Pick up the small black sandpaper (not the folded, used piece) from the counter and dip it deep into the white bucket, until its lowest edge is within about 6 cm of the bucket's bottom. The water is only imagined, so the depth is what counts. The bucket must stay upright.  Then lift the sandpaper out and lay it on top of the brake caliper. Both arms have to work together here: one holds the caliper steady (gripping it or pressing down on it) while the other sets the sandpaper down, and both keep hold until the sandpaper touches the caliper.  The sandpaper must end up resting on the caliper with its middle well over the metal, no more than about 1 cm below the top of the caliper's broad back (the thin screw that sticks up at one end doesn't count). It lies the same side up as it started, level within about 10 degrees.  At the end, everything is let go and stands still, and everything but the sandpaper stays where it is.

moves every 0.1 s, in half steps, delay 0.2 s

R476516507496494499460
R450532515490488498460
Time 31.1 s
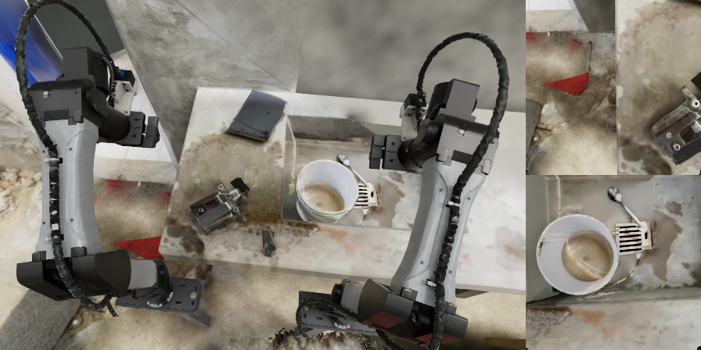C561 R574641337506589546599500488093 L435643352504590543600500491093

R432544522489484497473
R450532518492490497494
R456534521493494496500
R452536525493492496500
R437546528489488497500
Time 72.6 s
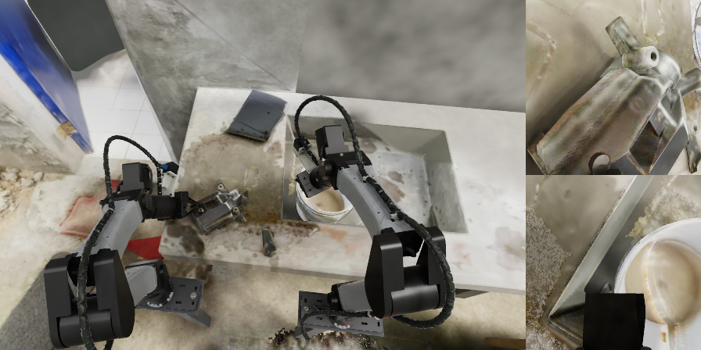C561 R534692348480592533588502547033 L461702337562571534578439485000

R446474482516510504500 L480542483486494514500
R444476480517512506500 L480542483486494514500
R432478471517510506500 L480540483486494514500
R446476480515510507500 L480540483486494514500
R449474485515514507500 L480540483486494514500
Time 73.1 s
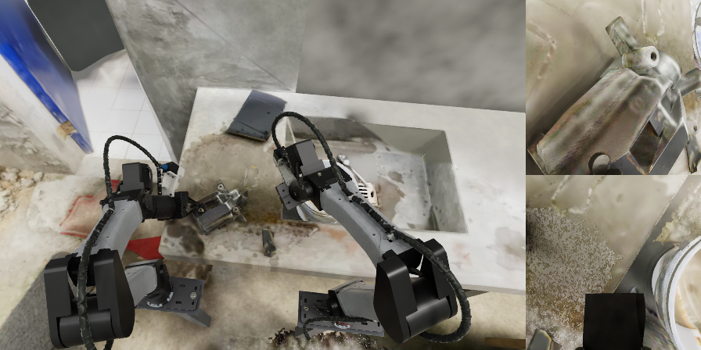C561 R520692341479591537588501548033 L461702337562571534578439485000

R444474482517514506500 L480542483486494514500
R431476472518512507500 L480542483486494514500
R446476480515510507500 L480542483486494514500
R451476484517514509500 L480542483486494514500
R445474484517514509500 L480542483486494514500
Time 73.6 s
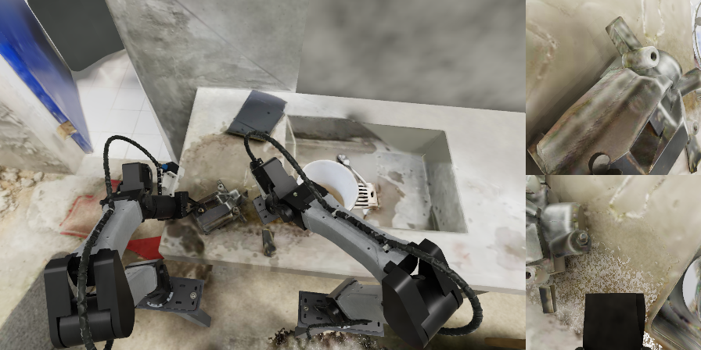C561 R506692333477589540587500549033 L461702337562571534578439485000

R430474477518512510500 L480540483486494514500
R444478485514512509500 L480540483486494514500
R441480502515514507500 L480540483486494514500
R429476513518514510500 L480542483486494514500
R415470516520512512500 L480542483486494514500
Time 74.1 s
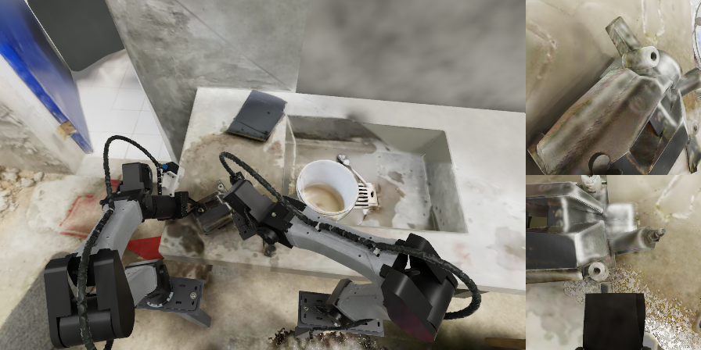C561 R495693326477587544588499548033 L461702337562571534578439485000

R431466515518510513500 L480542483486494514500
R452468536515512513500 L480542483486494514500
R467470552514510511500 L480542483486494514500
R468474556513508510500 L480540483486494514500
R473476555511506509500 L480540483486494514500
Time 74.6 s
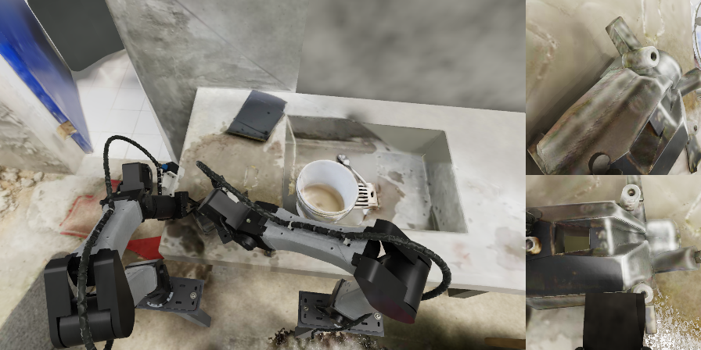C561 R484694326477585547589498546033 L461702337562571534578439485000

R475474549511504509500 L480540483486494514500
R476472544511502509500 L480542483486494514500
R476472538510502507500 L480542483486494514500
R477472534508502509500 L480542483486494514500
R477472534508502509500 L480540483486494514500
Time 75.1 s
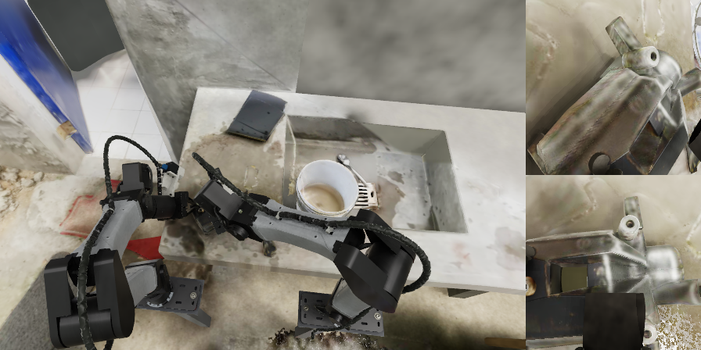C561 R481696332478584549590498544033 L461702337562571534578439485000

R480474534507500507500 L480542483486494514500
R481474530507500507500 L480542483486494514500
R484472524507500507500 L480542483486494514500
R486472520507500507500 L480540483486494514500
R487470518507500507500 L480540483486494514500
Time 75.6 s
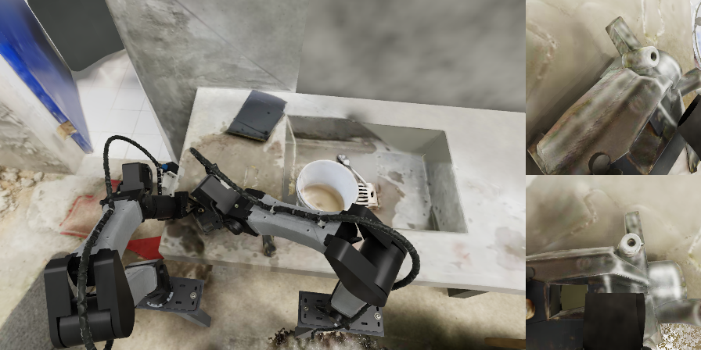C561 R479696335478584549590498543033 L461702337562571534578439485000

R487472518507500507500 L480540483486494514500
R487472518507500507500 L480542483486494514500
R489476514507502507500 L480542483486494514500
R493484510504500504500 L480542483486494514500
R499490504 L480540483486494514500
R500492503 L480542483486494514500
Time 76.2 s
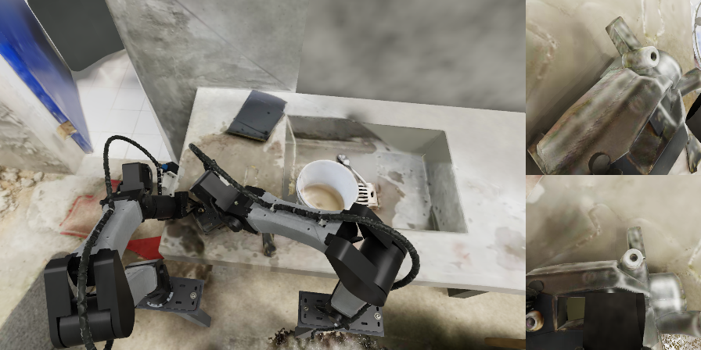C561 R478694337476582551590500544033 L461702337562571534578439485000

R500494500 L480540483486494514500
R500496500 L480542483486494514500
L480540483486494514500
L480542483486494514500
L480542483486494514500
L480542483486494514500
L480540483486494514500
L480540483486494514500
L480542483486494514500
L480542483486494514500
L480542483486494514500
R496510504 L480540483486494514500
R493520510 L480542483486494514500
R491528511 L480542483486494514500
R491536511 L480542483486494514500
R494544508 L480540483486494514500
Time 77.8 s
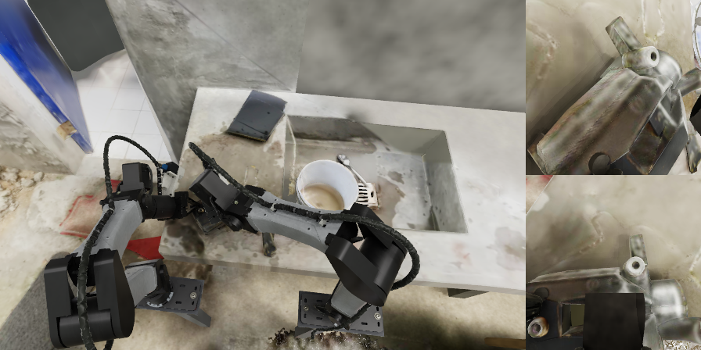C561 R477692338474581552590501544033 L461702337562571534578439485000

R500548506497500494500 L480540483486494514500
R503548503497500494500 L480540483486494514500
R504550501497500494500 L480542483486494514500
R509554497496502493500 L480542483486494514500
R511552497494502491500 L480542483486494514500
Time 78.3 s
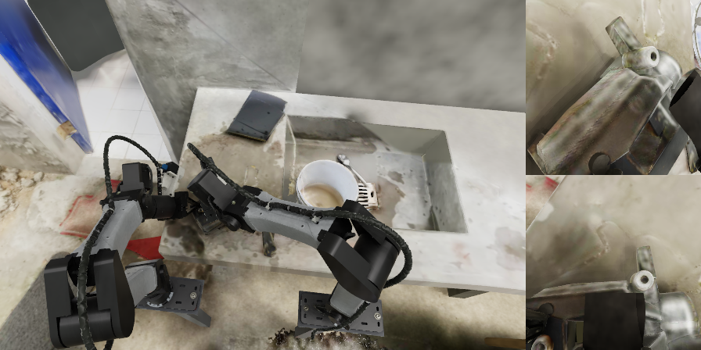C561 R474694340472580554590502544033 L461702337562571534578439485000

R513546496494502491500 L480540483486494514500
R513540496496502493500 L480540483486494514500
R513538496494502491500 L480542483486494514500
R514540494494502491500 L480542483486494514500
R514538494494502491500 L480542483486494514500
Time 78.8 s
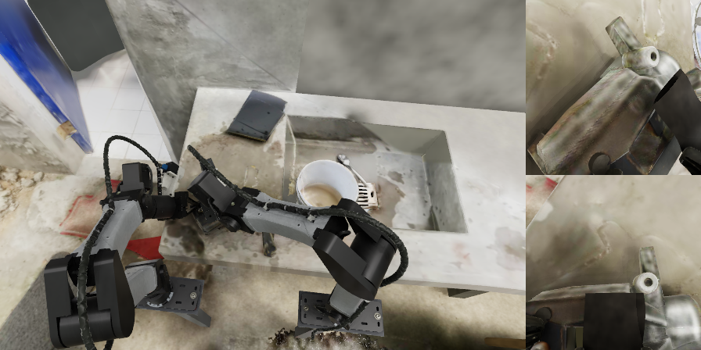C561 R474696340472579554590502544033 L461702337562571534578439485000

R513534496496502493500 L480540483486494514500
R509522497497500494500 L480540483486494514500
R503506500 L480542483486494514500
R504506499 L480542483486494514500
R504504499 L480542483486494514500
